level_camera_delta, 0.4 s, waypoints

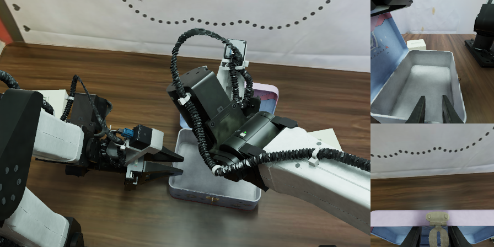R 74 543 367, 15 54 83, 98 -1 -17, 34. L -16 629 265, 98 19 -6, -7 1 -100, 21. Camera 708, 0 87 49, 100 0 0

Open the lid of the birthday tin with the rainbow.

R500495470500500500499 L470470510499497509505
